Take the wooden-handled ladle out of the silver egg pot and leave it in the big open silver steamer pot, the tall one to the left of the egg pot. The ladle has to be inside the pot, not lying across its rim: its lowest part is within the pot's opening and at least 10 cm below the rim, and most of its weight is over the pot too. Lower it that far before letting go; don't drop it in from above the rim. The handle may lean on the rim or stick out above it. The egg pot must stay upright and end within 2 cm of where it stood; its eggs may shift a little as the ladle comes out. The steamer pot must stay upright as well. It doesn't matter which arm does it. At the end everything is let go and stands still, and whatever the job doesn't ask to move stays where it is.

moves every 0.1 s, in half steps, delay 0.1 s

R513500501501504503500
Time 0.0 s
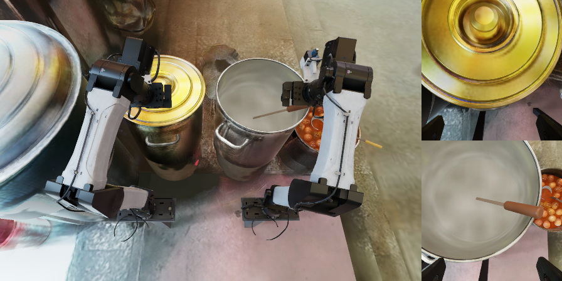C563 R571634357500587550600501500095 L458636354498589546600501503095

R528500500503508504500
R565502498506518510500
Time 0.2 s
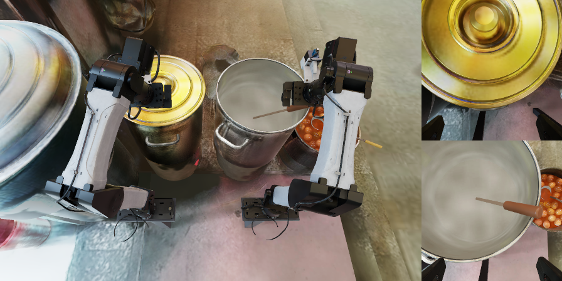C563 R573634357501587550600501497095 L458636354498589546600501503095

R592506499506522517500
R622514500510530524493
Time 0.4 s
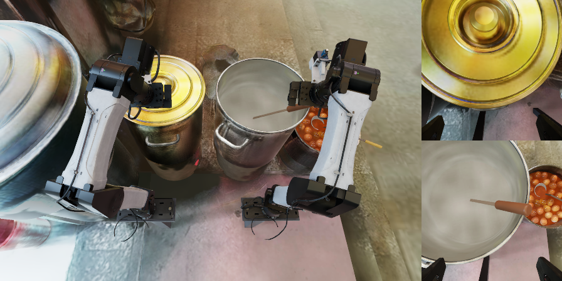C563 R582634355504586551599503487095 L458636354498589546600501503095

R633518504512530527493
R639524505516532529494
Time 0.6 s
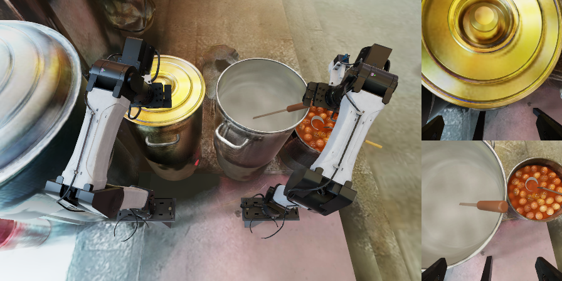C563 R595636354505586551596510474088 L458636354498589546600501503095

R638524507520532530500
R637526508523532529500
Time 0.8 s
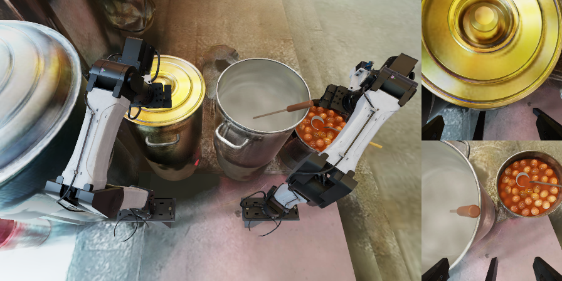C563 R608640353505586552591518462087 L458636354498589546600501503095

R639528509526534528500
R641532510526536526494
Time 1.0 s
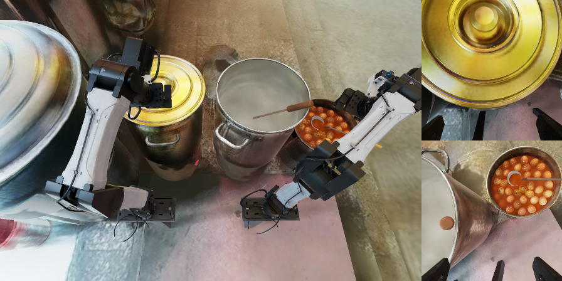C563 R620645352505584554584526453087 L458636354498589546600501503095

R642538509526540526494
R639546509526544526495
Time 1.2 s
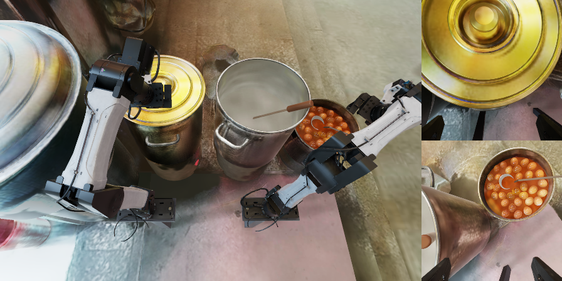C563 R632650351505583556576533444081 L458636354498589546600501503095

R640552508525546525500
R639560509525548525500
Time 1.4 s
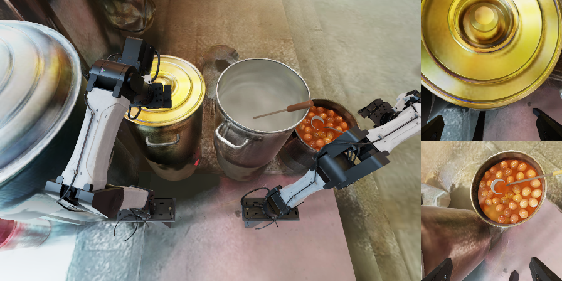C563 R643656350507581558566540436080 L458636354498589546600501503095

R640566508525550525500
R636576507526552528494
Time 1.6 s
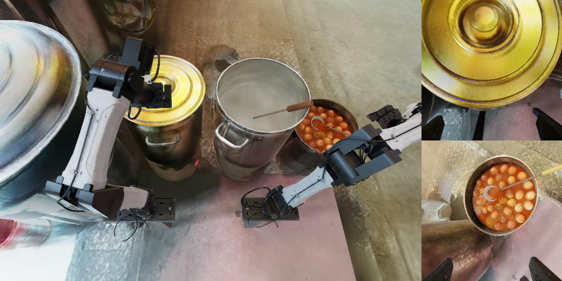C563 R654664349509580560554546430080 L458636354498589546600501503095

R634582506526554528494
R630590509526556528495
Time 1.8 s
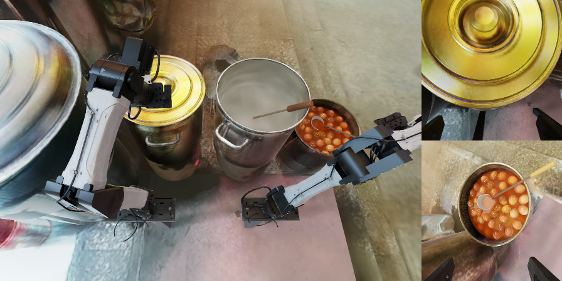C563 R664673348512578561540553425074 L458636354498589546600501503095

R627596511524556527500
R618604514524558527500
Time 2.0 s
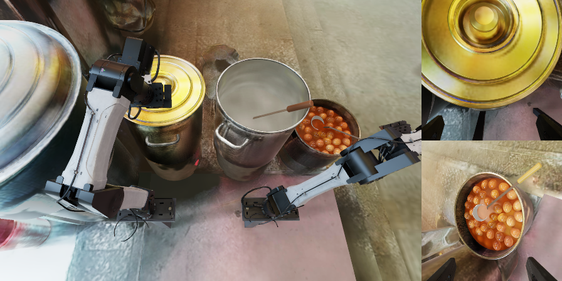C563 R673683348514578561524558422073 L458636354498589546600501503095

R613610515524558527500
R598610518524558527494
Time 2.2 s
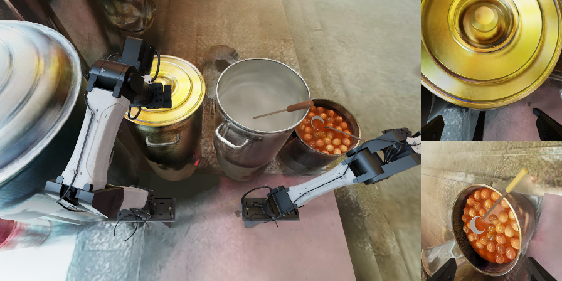C563 R681693348517577562508561421073 L458636354498589546600501503095

R588608522523558524494
R570590523521552521494
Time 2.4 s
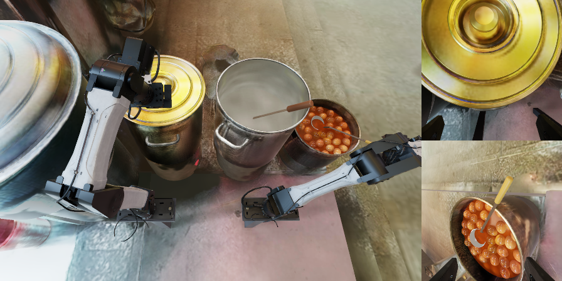C563 R686704349520576562491564424067 L458636354498589546600501503095

R560574524518546517500
R544546520513534510500
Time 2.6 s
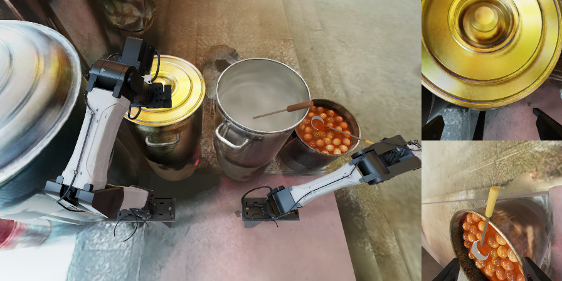C563 R690712350523575562479566428065 L458636354498589546600501503095

R534530517510526506500
R523512515506516501500
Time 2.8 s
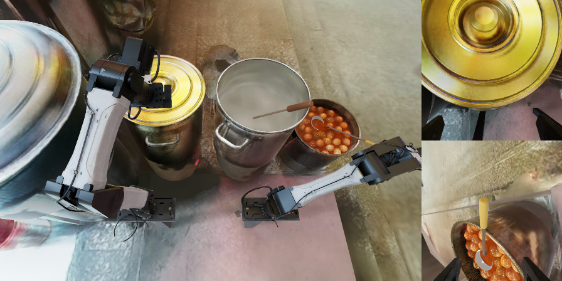C563 R692715350526574562472567432065 L458636354498589546600501503095

R515506515504508500500
R508508511
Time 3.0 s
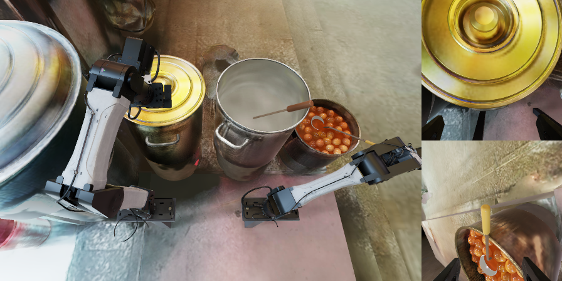C563 R694714351528573562470568433065 L458636354498589546600501503095

R504510509
R502512508
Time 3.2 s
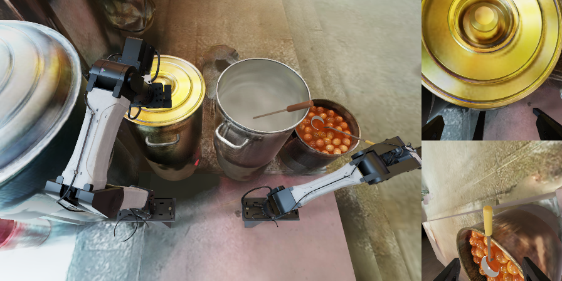C563 R694714351529573562470568434065 L458636354498589546600501503095

R503512506
R503510506
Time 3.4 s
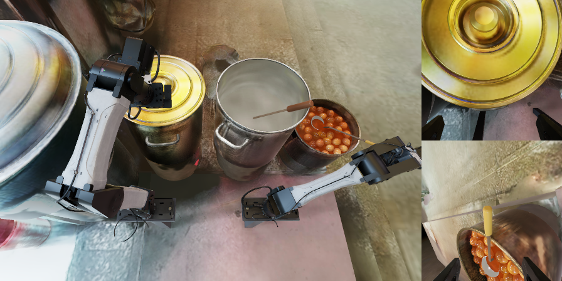C563 R694714351529573562469568434065 L458636354498589546600501503095

R503510506
R502510508
R503510506
R503510506
R502510508
R503510506
R503510506
R502510508
R502510508
R502510508
R503510506
R503510506
R502508505
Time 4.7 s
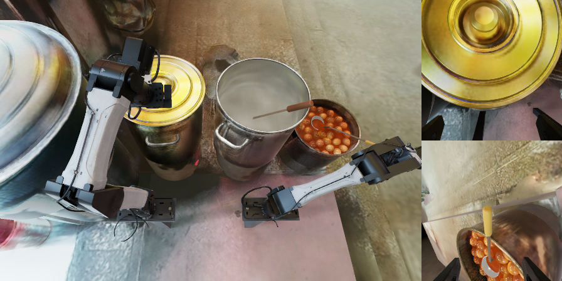C563 R694715351528573562469568434065 L458636354498589546600501503095

R502504505
R503502506
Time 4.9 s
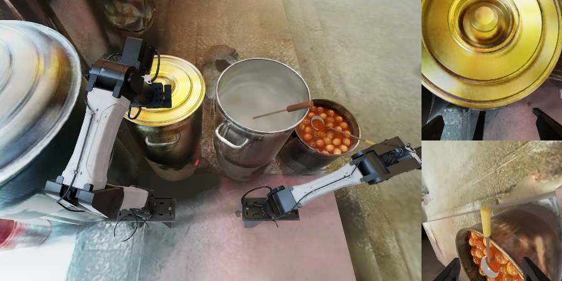C563 R694715351528573562469568434065 L458636354498589546600501503095

R503502506
R503502506
R503502506
R510520526501498503500
R517538547502494505500
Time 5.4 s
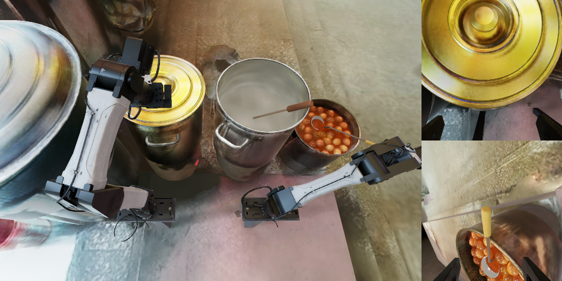C563 R695715352529573562469569434065 L458636354498589546600501503095

R519556561502492508500
R509566562502492513500
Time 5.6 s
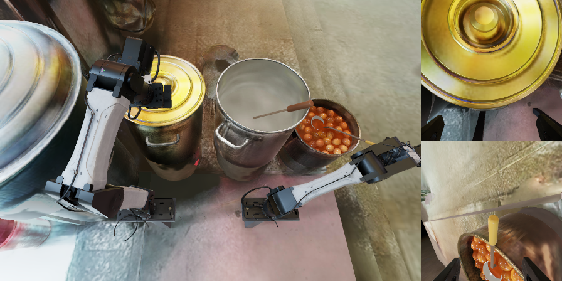C563 R699719357528572564472570434065 L458636354498589546600501503095

R500562553502494513493
R500554546502496513493
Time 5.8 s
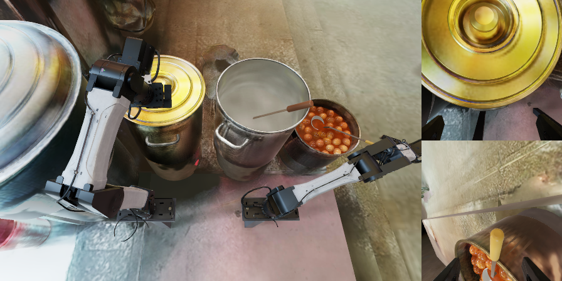C563 R700725362526572564472569433061 L458636354498589546600501503095

R497536530501498510491
R497524521501500507494
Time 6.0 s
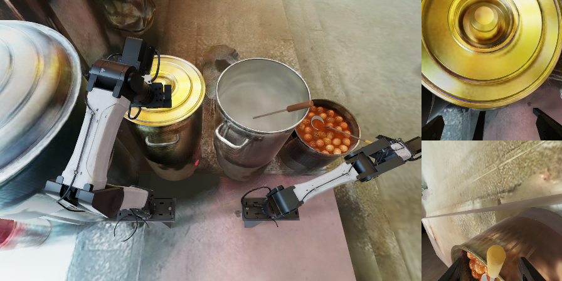C563 R701728365525572564471569433056 L458636354498589546600501503095

R492514509501500507460
R494506503502500505460
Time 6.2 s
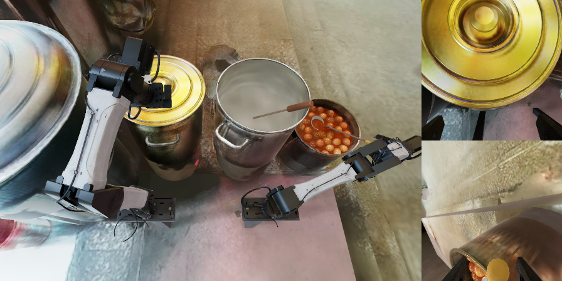C563 R700729367524573565471569434035 L458636354498589546600501503095

R494506499500500504466
R494504499500500504486
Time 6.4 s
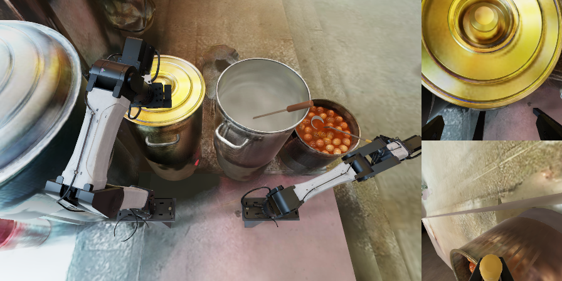C563 R700729367524573565470569434014 L458636354498589546600501503095

R494504499500500504487
R494504499500500504488
